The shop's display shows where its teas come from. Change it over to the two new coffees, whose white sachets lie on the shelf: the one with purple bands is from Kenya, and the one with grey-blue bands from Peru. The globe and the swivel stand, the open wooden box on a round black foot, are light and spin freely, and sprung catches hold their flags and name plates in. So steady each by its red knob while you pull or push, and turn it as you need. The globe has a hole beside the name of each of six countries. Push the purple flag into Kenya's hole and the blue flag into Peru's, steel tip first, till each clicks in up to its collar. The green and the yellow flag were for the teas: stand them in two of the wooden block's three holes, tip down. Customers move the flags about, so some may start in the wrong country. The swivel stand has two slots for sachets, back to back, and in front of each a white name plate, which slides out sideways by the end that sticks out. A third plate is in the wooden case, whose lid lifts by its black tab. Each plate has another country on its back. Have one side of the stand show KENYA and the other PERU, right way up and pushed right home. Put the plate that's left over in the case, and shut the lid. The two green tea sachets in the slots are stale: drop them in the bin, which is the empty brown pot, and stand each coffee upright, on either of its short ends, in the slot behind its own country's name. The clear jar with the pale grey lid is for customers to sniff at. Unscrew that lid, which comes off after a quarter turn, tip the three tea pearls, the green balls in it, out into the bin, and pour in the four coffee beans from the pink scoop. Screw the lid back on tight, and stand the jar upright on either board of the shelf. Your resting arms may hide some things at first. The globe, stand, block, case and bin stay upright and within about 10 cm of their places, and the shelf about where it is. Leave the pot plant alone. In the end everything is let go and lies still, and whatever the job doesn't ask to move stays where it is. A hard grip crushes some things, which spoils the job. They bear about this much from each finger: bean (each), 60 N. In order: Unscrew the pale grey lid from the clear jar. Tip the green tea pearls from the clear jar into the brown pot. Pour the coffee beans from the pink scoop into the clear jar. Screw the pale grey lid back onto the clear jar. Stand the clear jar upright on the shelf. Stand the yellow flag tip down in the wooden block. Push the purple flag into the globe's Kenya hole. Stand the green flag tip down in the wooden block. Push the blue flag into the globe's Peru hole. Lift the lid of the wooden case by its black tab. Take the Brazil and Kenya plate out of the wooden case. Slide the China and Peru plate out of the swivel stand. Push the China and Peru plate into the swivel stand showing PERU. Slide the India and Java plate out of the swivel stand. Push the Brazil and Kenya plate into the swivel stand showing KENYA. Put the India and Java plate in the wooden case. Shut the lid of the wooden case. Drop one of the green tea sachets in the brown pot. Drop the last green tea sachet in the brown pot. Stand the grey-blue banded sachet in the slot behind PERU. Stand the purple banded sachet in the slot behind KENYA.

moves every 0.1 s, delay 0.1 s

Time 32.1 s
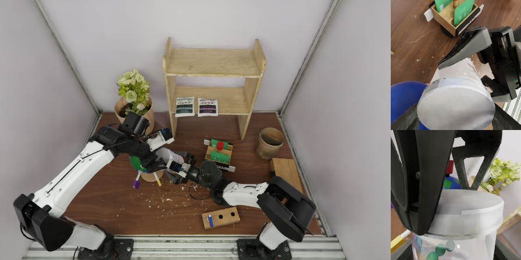C550 R474672352415510551542454578078 L470663349551583520544495411086

hold
hold
hold
hold
hold
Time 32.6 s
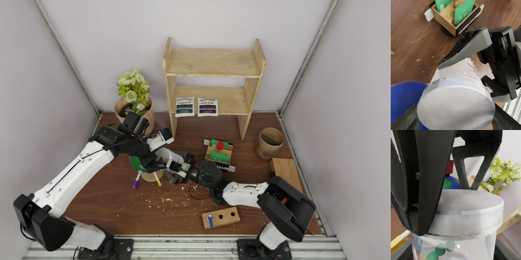C550 R474673352415510551542454578078 L470663349551583520545495411086

hold
hold
hold
L500500501495491497490
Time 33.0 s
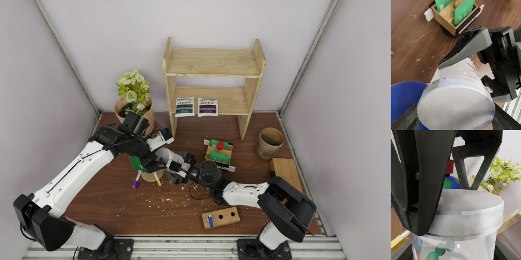C550 R474673352415511551541454578078 L470663349551583520545494411086

L500500501489482495490
L500500501481470492490
L501499501476460490490
R502500501 L501499502472453488490
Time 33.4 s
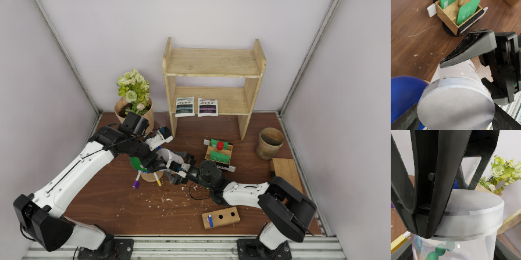C550 R474673351414512550541455579078 L470663349551584520556485418086

R502499502 L501499502470450487490
R502500502 L501499502470449487490
R502500502 L502499502470450487490
R502500501 L501499502470451487490
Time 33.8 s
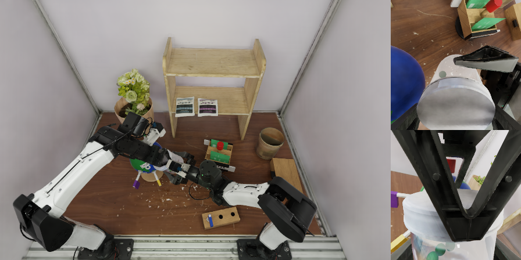C550 R474673352415512551541454579078 L469663349551584520582461457086

L501499502470451487490
L501499501470451487490
L502499500470452487490
L501499500472456488490
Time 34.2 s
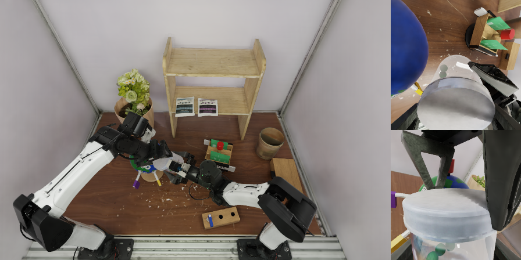C550 R474673352415511552542454579078 L469663349550584521584447510086

L502499500475460489490
R499498498 L502499500482472492490
R498498498 L502499500489483494490
R498498498 L498495498493491497490
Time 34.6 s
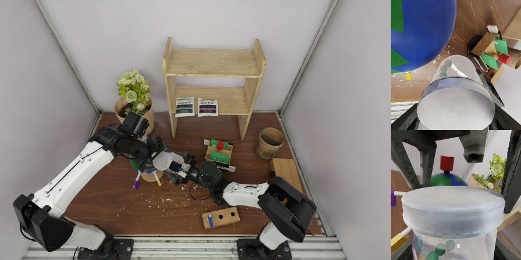C550 R475673352416512552542454578078 L469663349550584520569447549086

R499498499 L495491495495496498490
R499498499 L493486495497498498490
R499498499 L492482496499499498490
R499498499 L495485496
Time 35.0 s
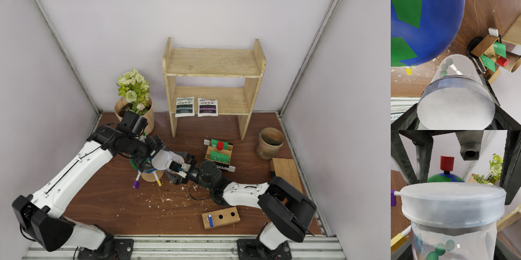C550 R474673352416512552542454578078 L468662349550584520566448554086

R499498500 L497490497
R500498500 L499495497
R499498499 L499496499
L499496500
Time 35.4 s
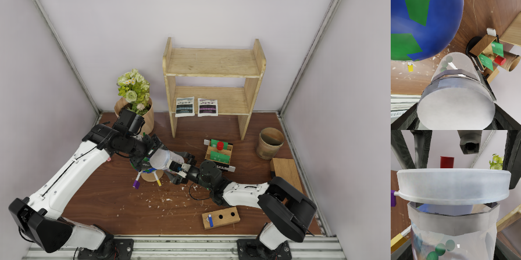C550 R474673352415512552542454578078 L467660348550584521565447555086

L500496500
L500496500
hold
hold
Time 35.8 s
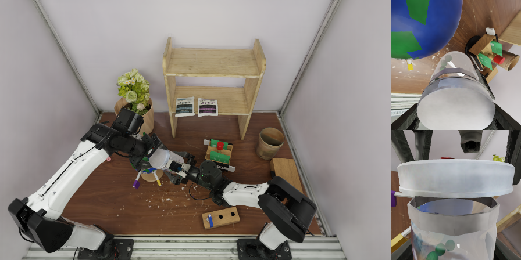C550 R474673352415511552542454578078 L467658348551583520565447555086

hold
hold
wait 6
R508502506498502500490 L503503499501503502490
R516504513495504499490 L505504498503507504490
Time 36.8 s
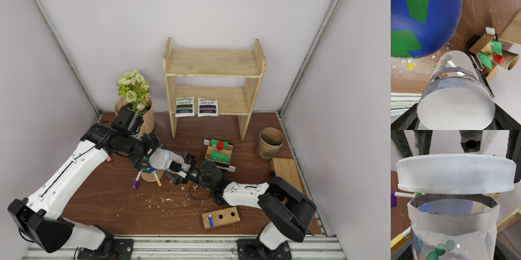C550 R474673352415511552542454578078 L467658348551583520565447554086

R526503519493507498490 L508507496504511506490
R535502525492510497490 L509509495505514508490
R537501526491511497490 L509511494506515509490
R537501525491510496490 L508512495506515509490
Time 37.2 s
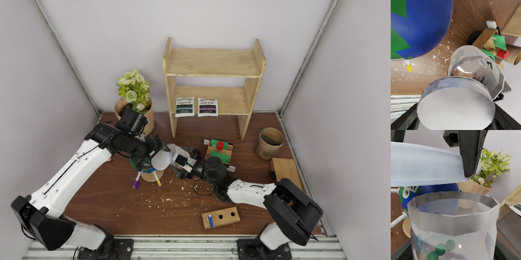C550 R482671358420513558548456576078 L470659347550585518572448546086

R537501524492510496490 L508513496506515510490
R536496524494510496490 L507515496505515510490
R525494518495507497490 L505512498504512508490
R525492517497506496490 L504513498504512508490
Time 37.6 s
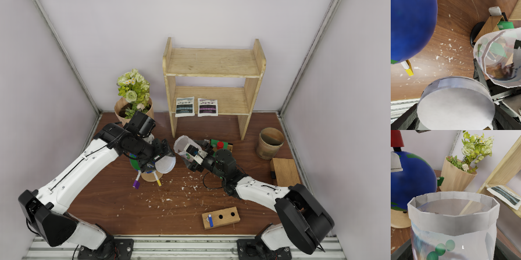C550 R495670367428518567556458572078 L473663345547587514581451532086

R528491518498506495490 L505513498505512508490
R535489521499508494490 L507515496505514509490
R528489516499506494490 L506513497504511508490
R528489514500506494490 L505515498504512508490
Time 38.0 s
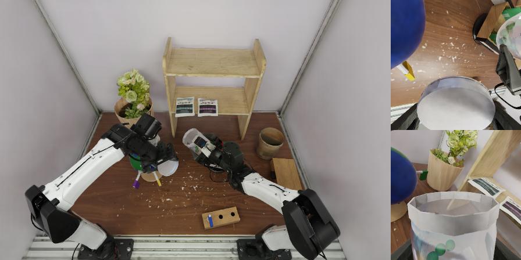C550 R504667373434520572561457567078 L475666344543589511587455520086

R531491514500506493490 L504516499504512508490
R538490517500507492490 L506518498504514509490
R530491514500506493490 L504516498503512508490
R530491511500505493490 L505516498504512508490
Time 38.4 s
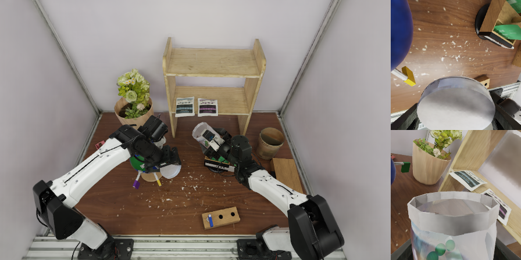C550 R515663379442523578564453561078 L477670344539592508591460508086

R533494509499505492490 L505516498504513508490
R541494511499507492490 L506518498504515509490
R533493509499506493490 L504517499503512508490
R531495506499505493490 L504517499504512508490
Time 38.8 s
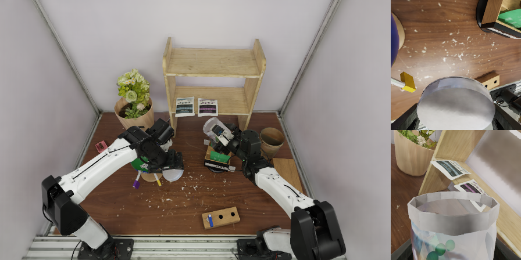C550 R526661383450525583565449556078 L480674343535594505594466495086

R534498505498506493490 L505516499505513507490
R543498506498508493490 L506518498505515508490
R534498504498506495490 L505517499504512507490
R533498502498506495490 L505519500503512507490
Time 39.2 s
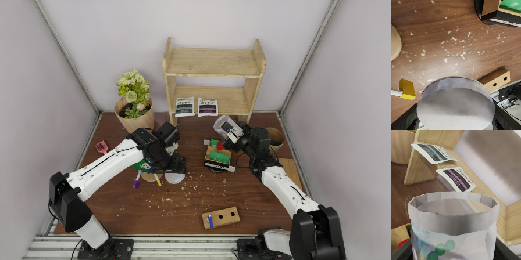C550 R538660385458529586567445550078 L482678342530595503594471482086

R535499500497506495490 L505519499504513507490
R542500501497508495490 L506521498504515508490
R534498501498506496490 L505518499504513507490
R532500499497506496490 L504519499503513507490
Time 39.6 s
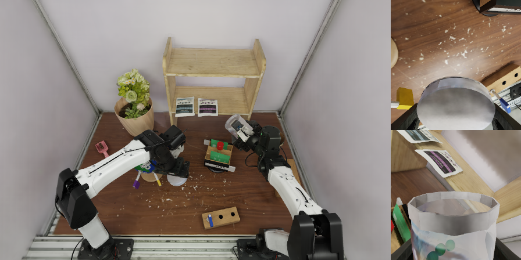C550 R551661386468532589569443545078 L484682341526597502592476469086

R534501497497506495490 L504520499504513507490
R542501497496508495490 L505522498504515508490
R533500497497506496490 L504519498503513507490
R532501496497506496490 L504520498503513507490
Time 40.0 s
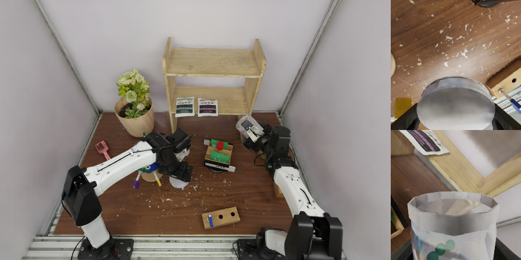C550 R563662386477535591571442540078 L486687341522598501588481457086

R534503495497506496490 L504521498503514508490
R542503494496508495490 L505522497504515508490
R533502495497506496490 L504519498503513507490
R531503494497505496490 L504518499503513506490
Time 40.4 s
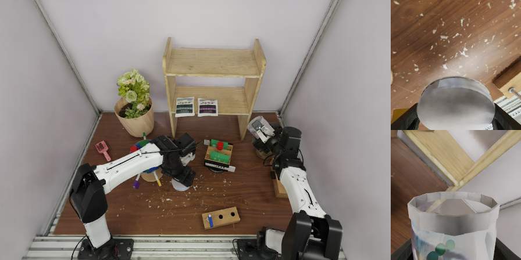C550 R576664385487538592572440535078 L488692340517599500583486445086

R532504494496505496490 L504519499503514507490
R540506493496506495490 L506522498504516507490
R531506495496504496490 L505518498503513506490
R531509496496503496490 L505518499504513506490
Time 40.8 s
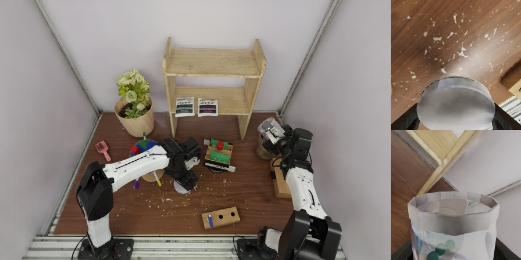C550 R588664383497539592572437530078 L490697339512599499575490434086

R532512496495503497490 L504519499504514506490
R540514495495505497490 L506523498503516507490
R530511497495503497490 L505520498503513506490
R528515500496502499490 L505522499502513507490
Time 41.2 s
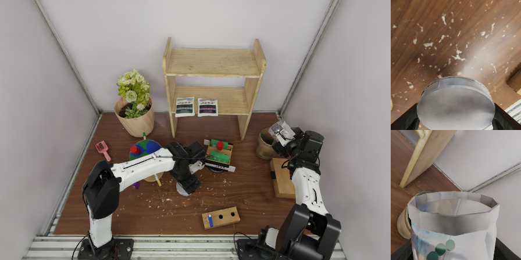C550 R600667381505542591571435526078 L492701338508600500566494425086

R528519503497502501490 L506522500503514506490
R532523504497503503490 L508524500503514506490
R524523507497502504490 L508528500502512506490
R512520510498500505490 L508529502502509505490
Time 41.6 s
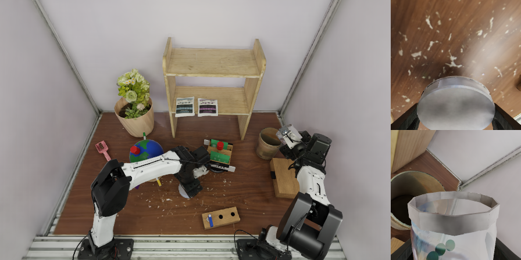C550 R609674381509546589573437525078 L495708338504600500556497417086

R504511509500499503490 L505527502502505504490
R502503507 L503524502502502502490
R501499504 L499521500502501502490
R500500503 L495522496501501504490
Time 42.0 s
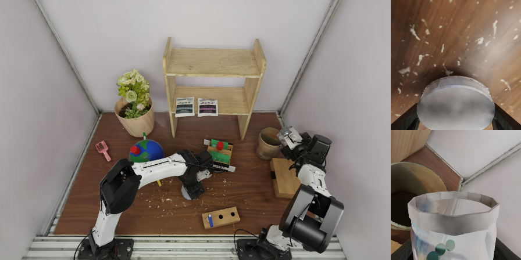C550 R611677383508547588574438526078 L497714339503600500552498415086

R499502502 L492520495500501505490
R499503502499499503490 L493516495500501505490
R500503502 L494512495500501504490
R500502502 L493510495500500504490
